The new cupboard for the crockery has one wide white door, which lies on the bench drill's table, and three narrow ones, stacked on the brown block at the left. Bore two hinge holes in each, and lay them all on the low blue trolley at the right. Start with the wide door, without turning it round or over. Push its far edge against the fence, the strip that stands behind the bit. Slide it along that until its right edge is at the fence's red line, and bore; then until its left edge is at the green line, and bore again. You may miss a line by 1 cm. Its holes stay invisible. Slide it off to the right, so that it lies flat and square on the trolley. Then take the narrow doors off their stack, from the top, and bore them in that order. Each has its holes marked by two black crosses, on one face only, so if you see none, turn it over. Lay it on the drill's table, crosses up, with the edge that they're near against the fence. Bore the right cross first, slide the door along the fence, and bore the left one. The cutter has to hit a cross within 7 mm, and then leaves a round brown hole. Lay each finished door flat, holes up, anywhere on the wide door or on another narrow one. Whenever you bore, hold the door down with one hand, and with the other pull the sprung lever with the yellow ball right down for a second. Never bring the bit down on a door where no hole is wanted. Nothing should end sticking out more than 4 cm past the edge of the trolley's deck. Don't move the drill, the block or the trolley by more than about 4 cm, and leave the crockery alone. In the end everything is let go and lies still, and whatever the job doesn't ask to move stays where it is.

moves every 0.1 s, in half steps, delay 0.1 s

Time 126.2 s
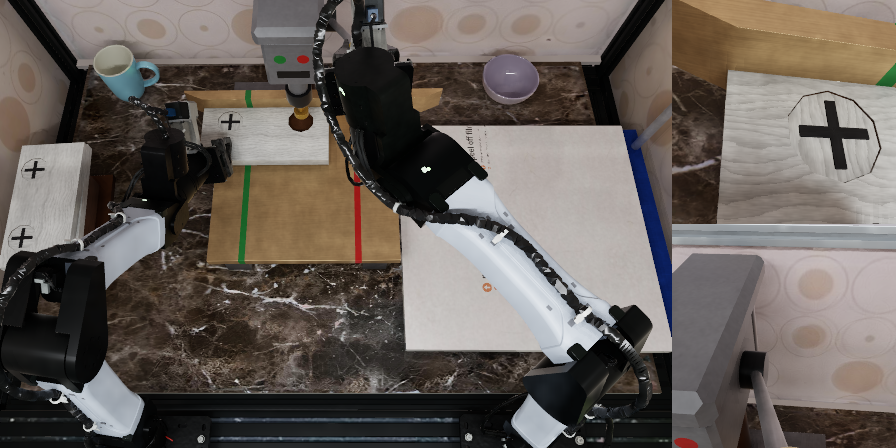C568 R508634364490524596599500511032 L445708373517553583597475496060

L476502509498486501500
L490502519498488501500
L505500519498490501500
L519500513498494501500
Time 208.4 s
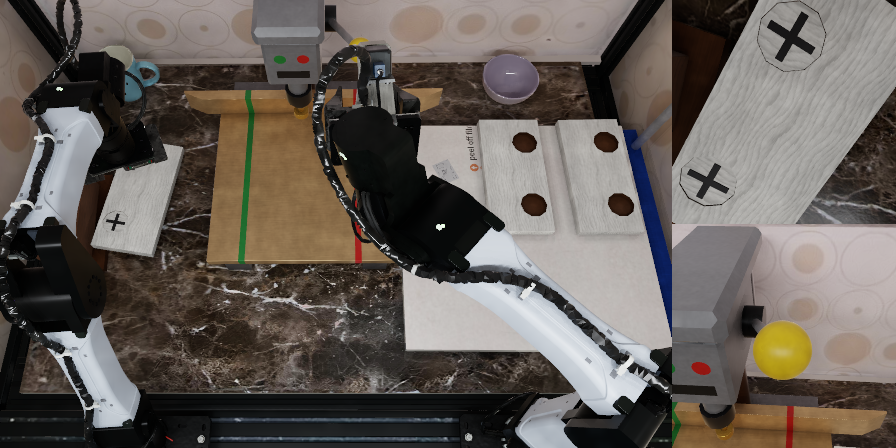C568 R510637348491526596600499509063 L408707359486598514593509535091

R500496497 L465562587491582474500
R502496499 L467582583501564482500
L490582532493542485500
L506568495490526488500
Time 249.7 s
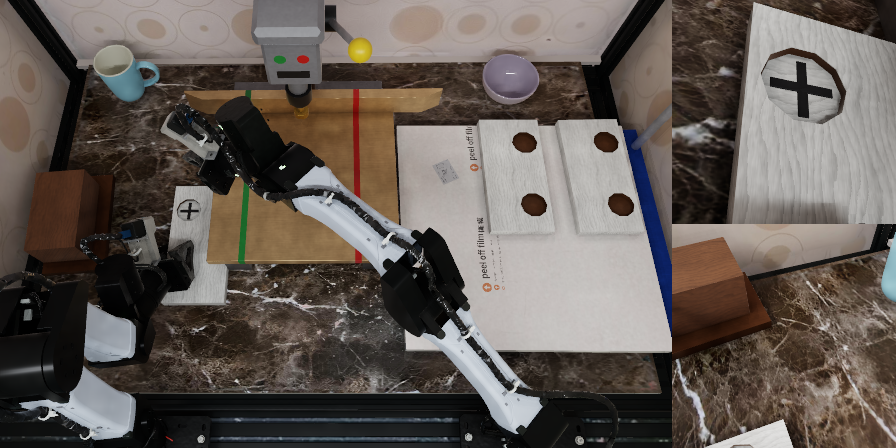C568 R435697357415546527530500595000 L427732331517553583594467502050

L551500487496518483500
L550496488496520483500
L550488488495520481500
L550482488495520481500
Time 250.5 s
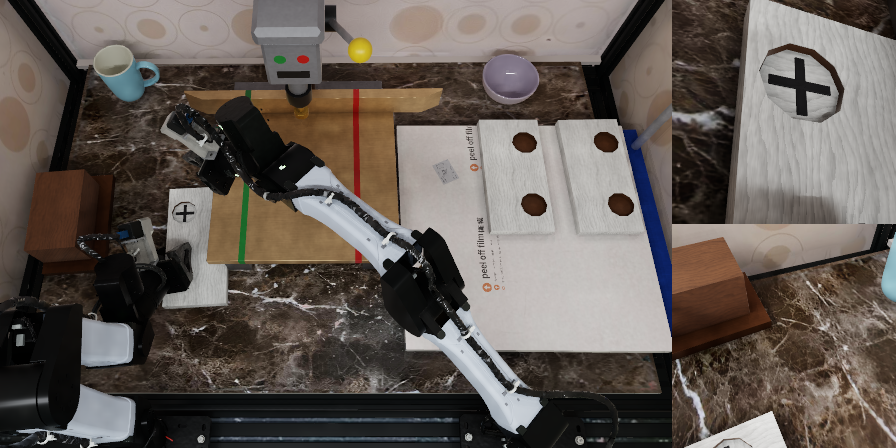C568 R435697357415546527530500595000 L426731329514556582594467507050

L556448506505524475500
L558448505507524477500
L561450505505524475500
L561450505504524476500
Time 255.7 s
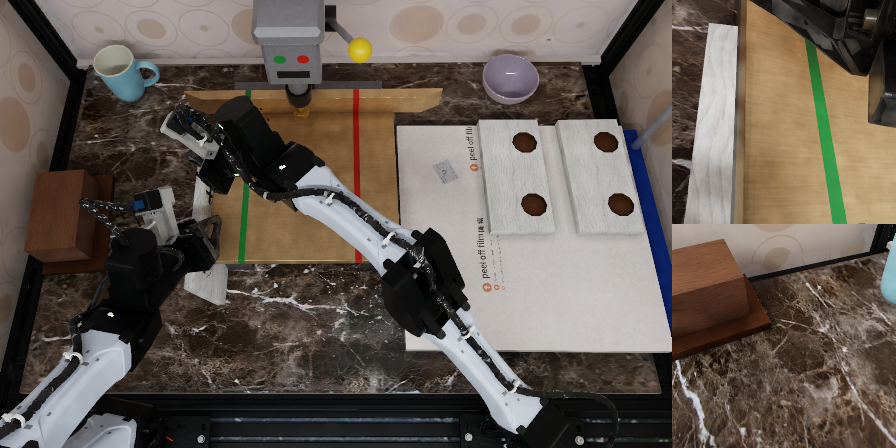C568 R435697357415546527530499595000 L447703332530548583588454495050

R504594502493500482500 L498512494
R503604503492500483500 L498512494
R503612503492502483500 L498512494
R503618503490502485500 L498512494
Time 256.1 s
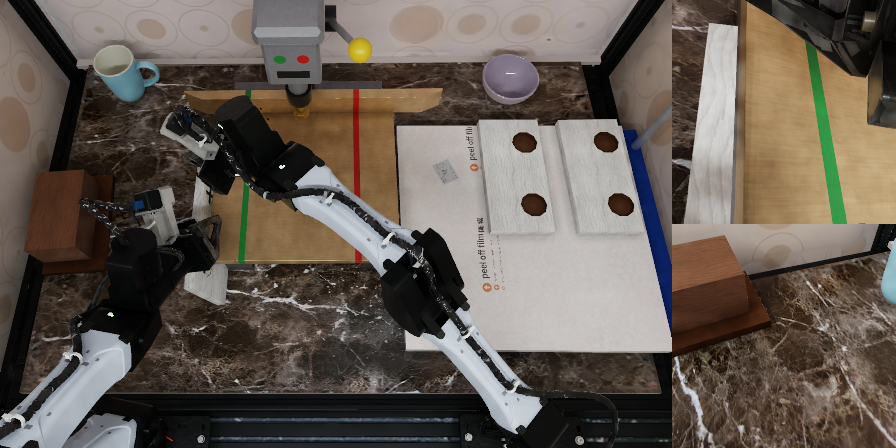C568 R435697357416547527529498596000 L447703332530548583588454495050

R503620503490502485500 L498512494
R504616502491502486500 L498512494
R504616502491502486500 L498510494
R504610502491502486500 L498512494
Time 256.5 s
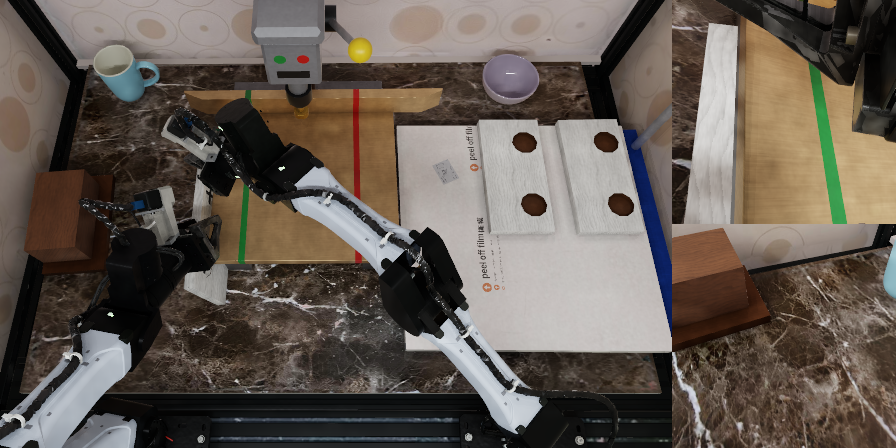C568 R435700357416547527529498596000 L447703331530548583588454495050

R503596503493502488500 L498512494
R503590503493502488500 L498512494
R503592503493502488500 L498512494
R504586502493502488500 L498510494
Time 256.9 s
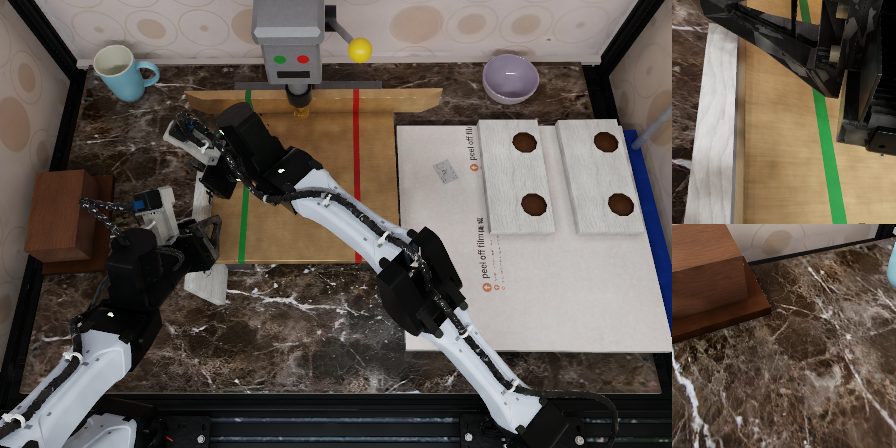C568 R435704357417548526529499596000 L447703331530548583588454495050

R504562499495502491500 L498512494
R507544497494502492500 L499510493
R509544495492502491500 L499512493
R511544494491502489500 L501512494
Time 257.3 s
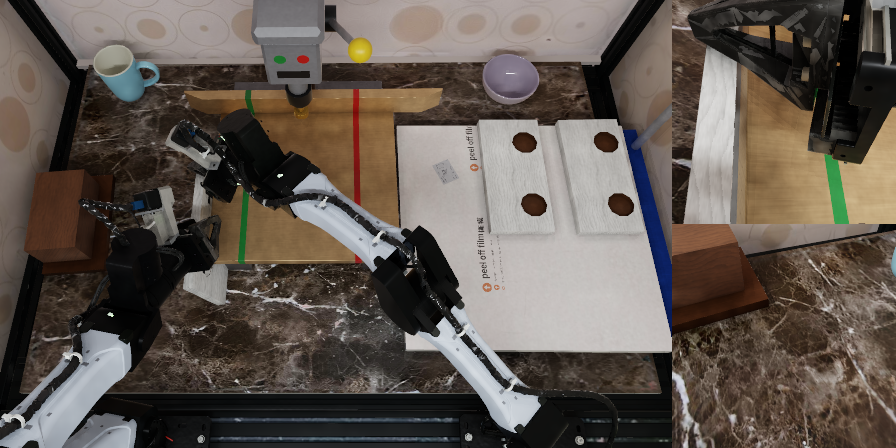C568 R435707358416547527529498596000 L447703332529548583589454495050

R511544494490502488500 L501512494
R511542494490502488500 L501510494
R511542494491502489500 L501510494
R509542492491502489500 L501510494
R509540492491502489500 L501510494
R511540494491502489500 L501510494
R511540494491502489500 L501510494
R511540494491502489500 L501510494
R511540494491502489500 L501510494
R511540494491502489500 L501510494
R511540494491502489500 L501510494
R511540494491502489500 L501510494
R500500500500500500500 L501510494
L501510494
L501510494
L501510494
L501510494
L501510494
L501510494
L501510494
L501510494
R502510499 L501510494
R503516497 L501510494
R505524496 L501510494
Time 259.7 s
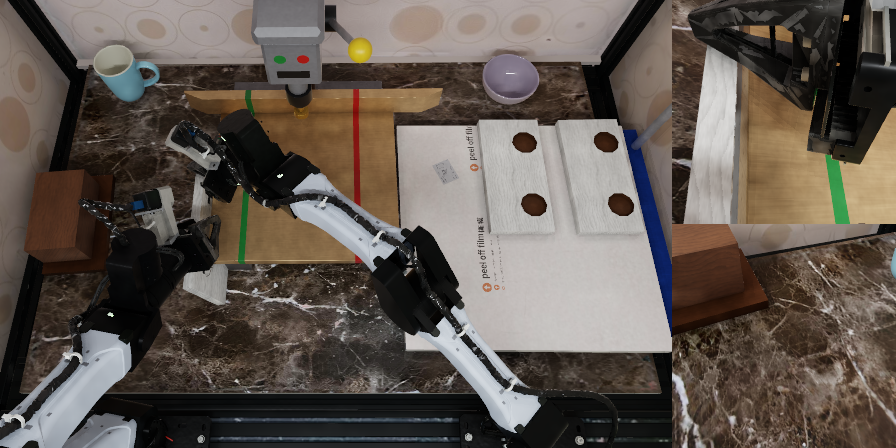C568 R434707358416547527529497596000 L446703332529548583589454496050

R509530492 L505508493
R511530494496502495500 L505508493
R511530494494502492500 L505508493
R511532494492502491500 L505508493
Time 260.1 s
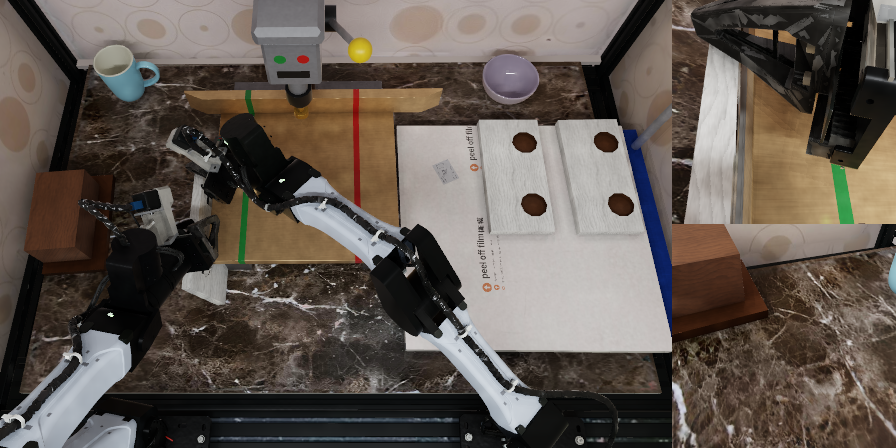C568 R434707358414543528529495596000 L446703332528548583589455496050

R511532494492502491500 L505508493
R511532494491502489500 L505508493
R511532494491502489500 L505510493
R511532494491502489500 L507508492
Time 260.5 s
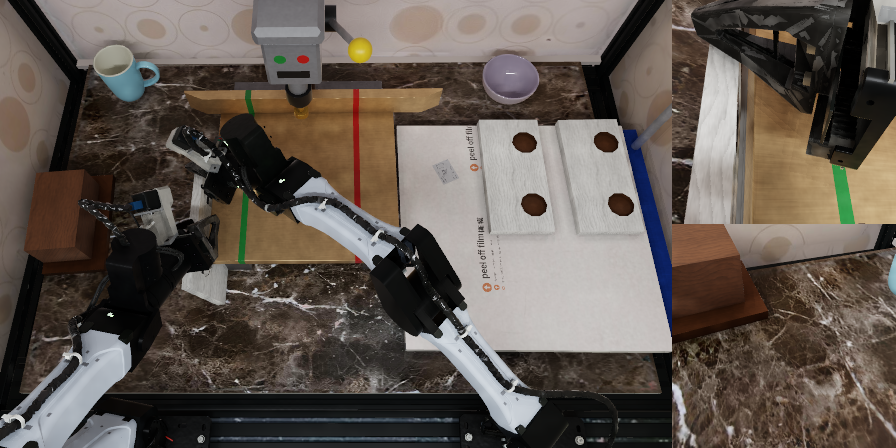C568 R434707358414543528529495596000 L446703332528548583589455496050

R511532494491502489500 L507508492
R511532494491502489500 L507508492
R511532494491502489500 L505510493
R511532494491502489500 L507510492496504498500
R511532494491502489500 L505510493
R511532494491502489500 L505508493
R513532494491502489500 L509510492
R516530495491502489500 L512508493
R519530495491502489500 L515508493
R521530494491502489500 L519508492
R518530493491502489500 L518502493496504498500
R517530492491500489500 L518494493497504497500
R514530491490500490500 L513496487490504498500
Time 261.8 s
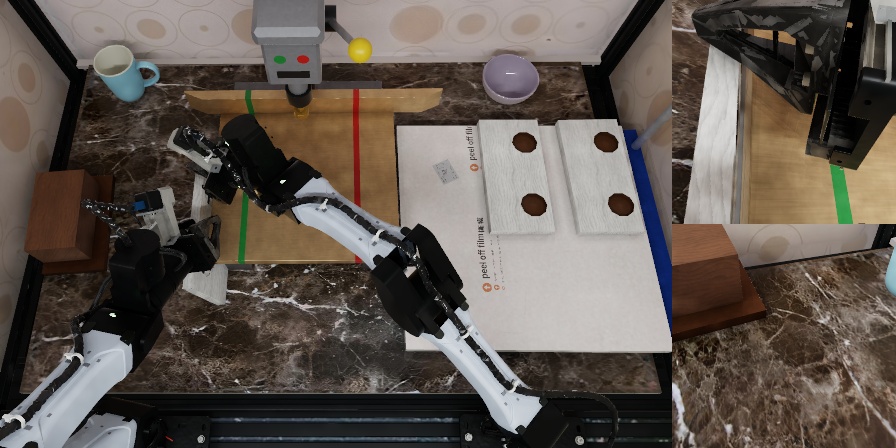C568 R434707358414543529529495596000 L446703332527548583590456497050

R514530491490500490500 L511498478483506498500
R512530490490500490500 L504488473478504502500
R512530490490500490500 L499474473478502505500
R512530490490500490500 L481460451482496509508
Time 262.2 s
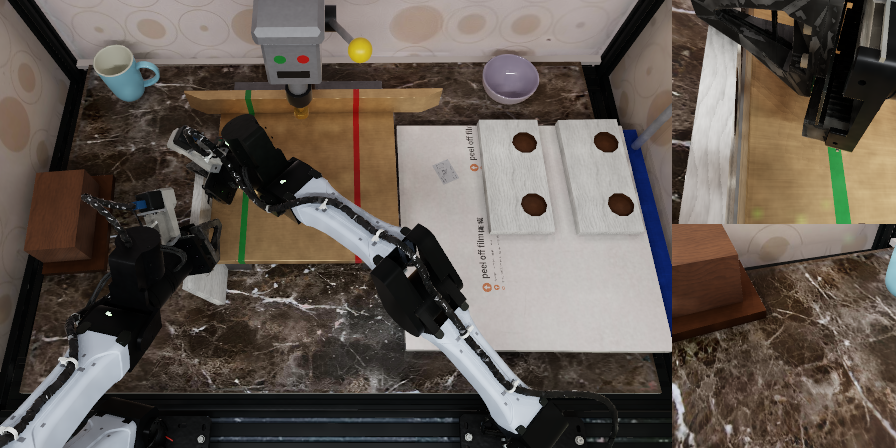C568 R434707358414542529529495596000 L447703329527555579590456499050

R512530490490500490500 L463448432490492513508
R512530490490500490500 L445440419498484517505
R515530490490500490500 L431430422508480519500
R515530490488500489500 L427424436522472521500
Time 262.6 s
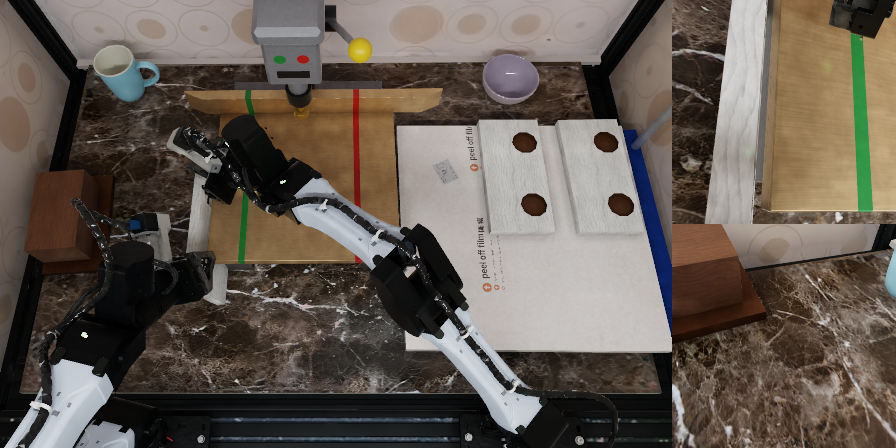C568 R434707358414542529529494596000 L444704312525570567592461507057

R515530490488500489500 L423422444532468523500
R514530489488500489500 L455436454542478517500
R514528489488500489500 L484454459547488511500
R514530489488500489500 L513486474545500505500
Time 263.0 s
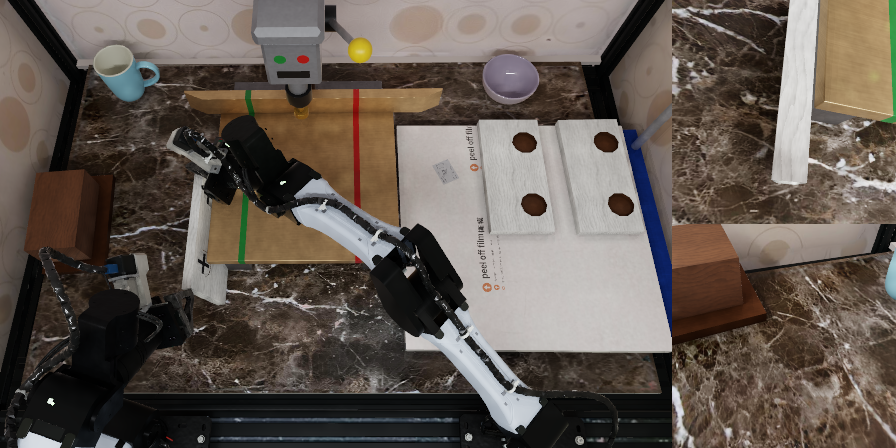C568 R434707358414541529529494596000 L438703296516571569595470509057

R514530489487500487500 L523500494544504498500
R514530489487500487500 L506494523541492493500
R514530489488500489500 L494478543540482488500
R514528489488500489500 L491442556543478483500
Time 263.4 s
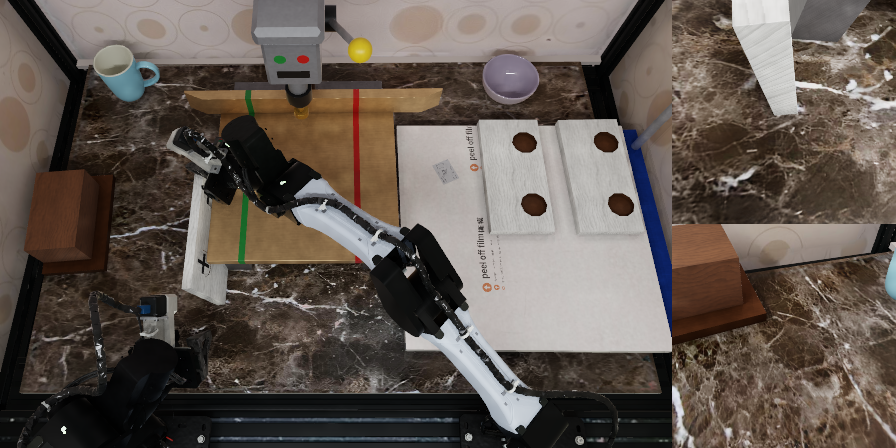C568 R434707358414541529529494596000 L442718286520572566597477496057

R515528490488500489500 L501420558545480482500
R514530489488500489500 L507406559545484479500
R514530489488500489500 L508404558545484479500
R514530489488500489500 L510406556545486479500
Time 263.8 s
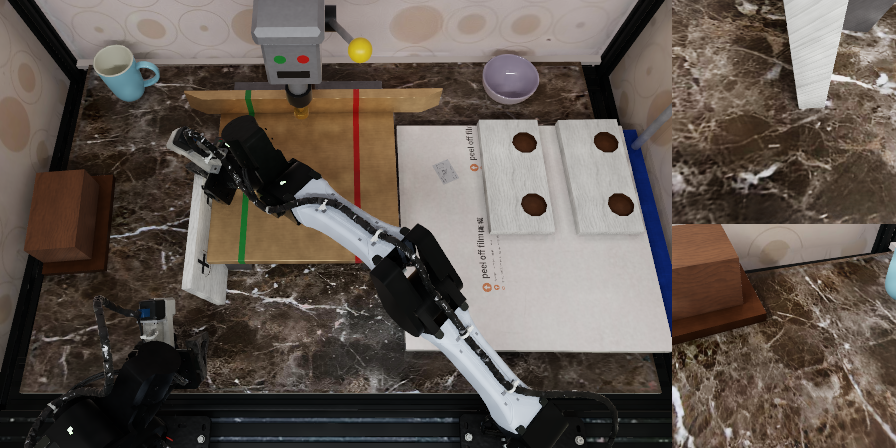C568 R434707358414541529529494596000 L440721286516573567598479499057

R515532490487500487500 L511406558545486479500
R515530490487500487500 L513408554542488479500
R514530489488500489500 L515416547538492480500
R514528489488500489500 L517428540532494482500
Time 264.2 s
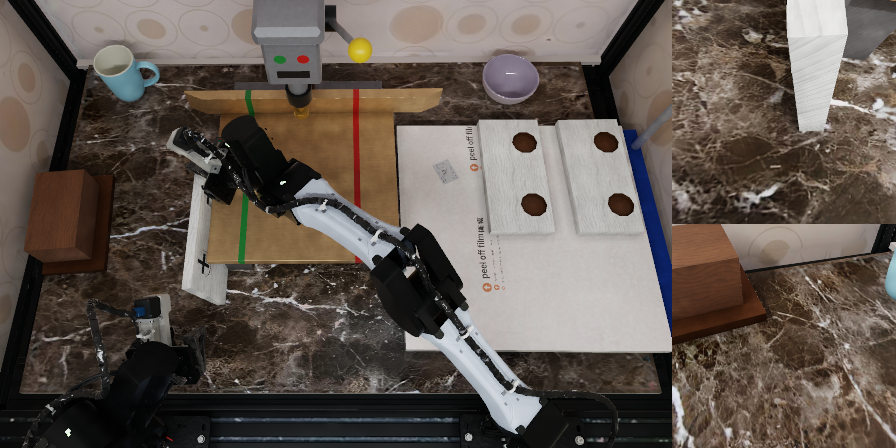C568 R434707358414541529529494596000 L440717289515568572597478501057

R514528489488500489500 L515446531524496485500
R515530490488500489500 L515462521517500489500
R514530489488500489500 L514474514511502491500
R514530489487500487500 L513482510508502494500
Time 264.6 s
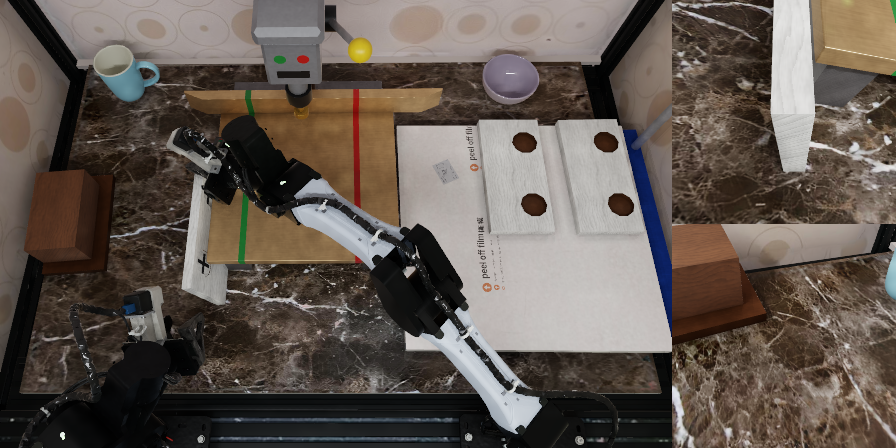C568 R434707358414541529529494596000 L440711292515559579596473502057

R514530489487500487500 L509490505505502496500
R514530489488500489500 L505496503
R515528490488500489500
R515528490488500489500 L502504499
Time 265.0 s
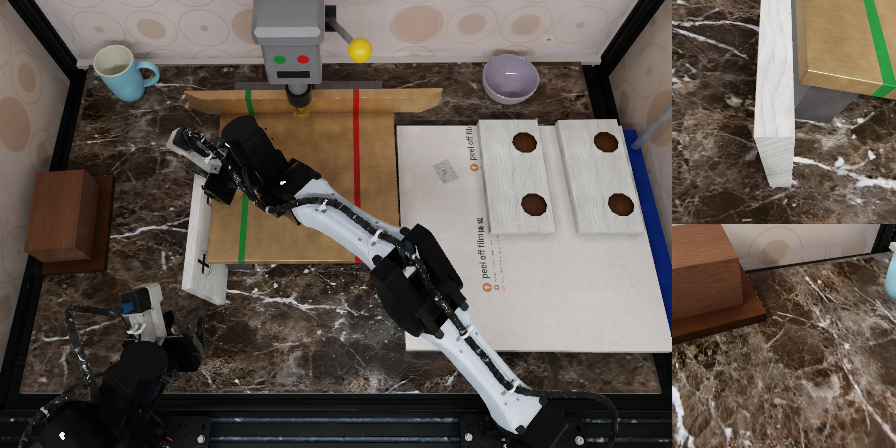C568 R434707358414541529529494596000 L441709294517556581595470501057

R514530489488500489500 L503506497
R514530489488500489500 L500504497
R514530489488500489500 L500504497
R514530489487500487500
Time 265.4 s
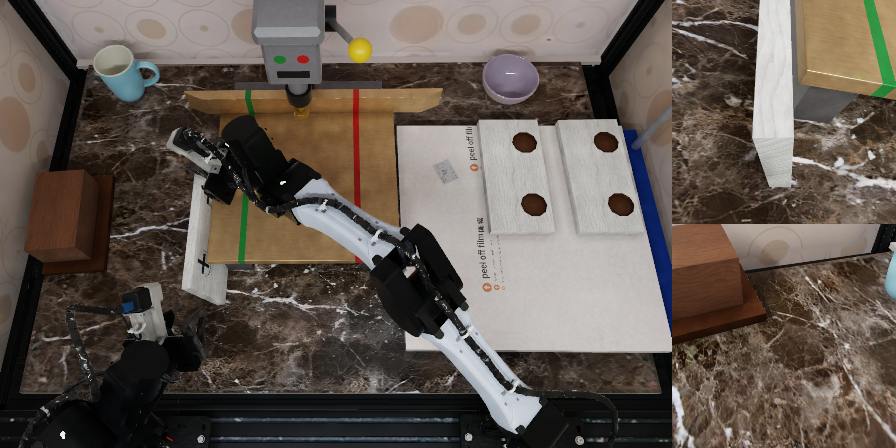C568 R434707358414541529529494596000 L441709294517556581596470501057

R514530489488500489500
R514530489488500489500
R515530490488500489500
R515530490487500487500
R514530489488500489500 L499520518502502499500
R514530489488500489500 L497538538504502499500
R514528489488500489500 L502546544
R514532489487500487500 L517544540503510500500
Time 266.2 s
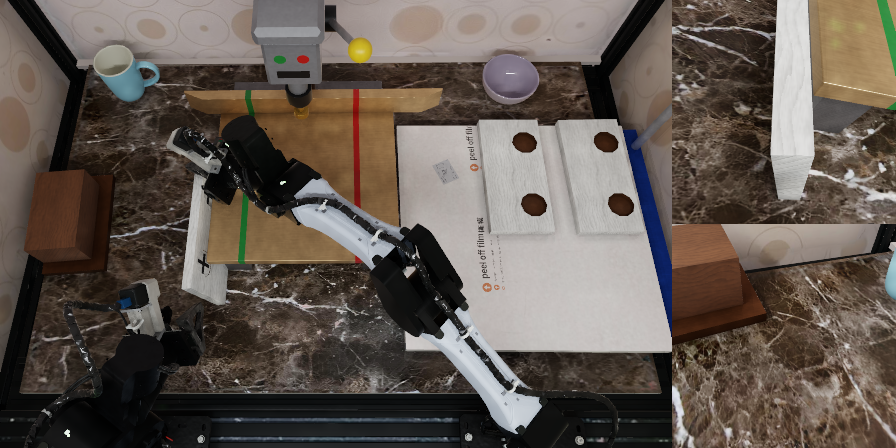C568 R434707358414541529529494596000 L439711297513556581595471505057

R514530489487500487500 L530522537507514497500
R515530490488500489500 L527512543511510494500
R515528490488500489500 L521512545511506494500
R514528489488500489500 L518514545511504494500
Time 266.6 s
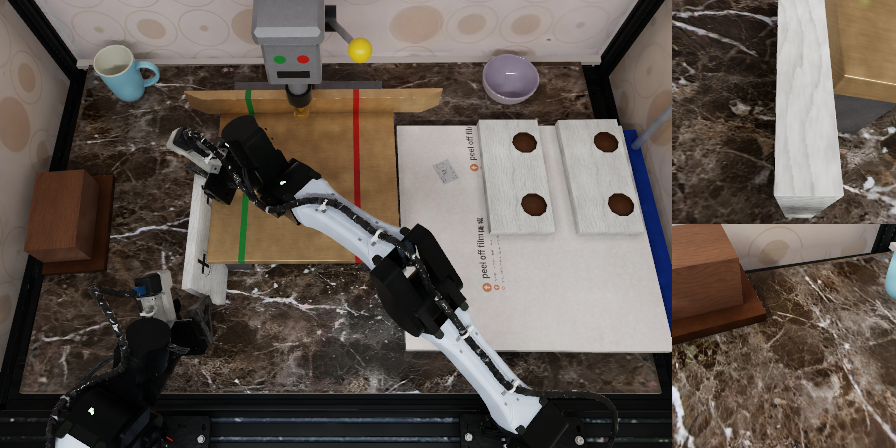C568 R434707358414541529529494596000 L441718301515559579596472502057

R514530489488500489500 L518512545513504494500
R514530489488500489500 L517508543515504493500
R514530489488500489500 L514502540515504493500
R514530489487500487500 L512496534515502493500
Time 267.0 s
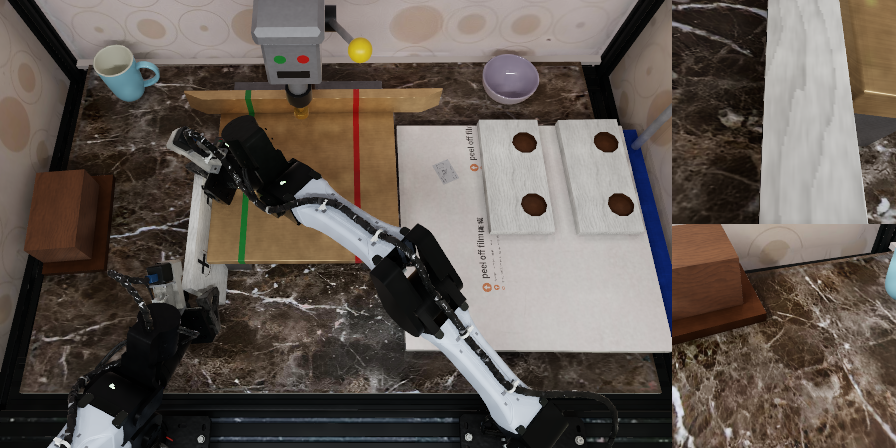C568 R434707358414541529529494596000 L443723306515561578596473502057

R514530489487500487500 L509490524515502493500
R515530490488500489500 L507488515515502493500
R515528490488500489500 L503490507511502494460
R515528490488500489500 L500498500507502497460
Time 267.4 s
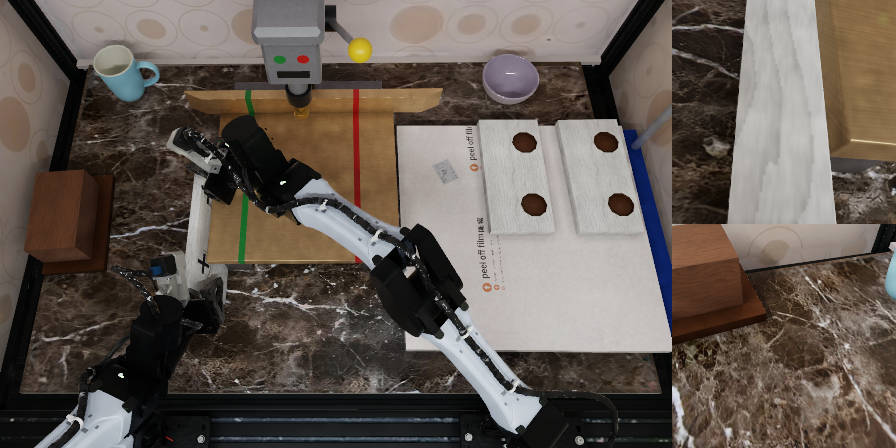C568 R434707358414541529529494596000 L444721310517557581596471500048

R514530489488500489500 L497504497503502497460
R514530489488500489500 L502504496503502497481
R514530489488500489500 L502504496502504499482
R514530489487500487500 L502504496502502499483
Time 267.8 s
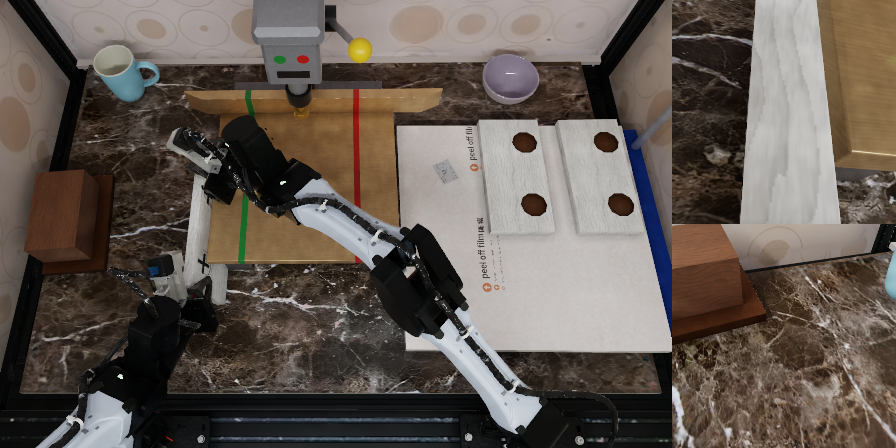C568 R434707358414541529529494596000 L444721311517555582595470501018

R514530489487500487500 L502504496500502500483
R514530489488500489500 L502504496
R514528489488498489500 L502506496
R514528489488498489500 L499506496
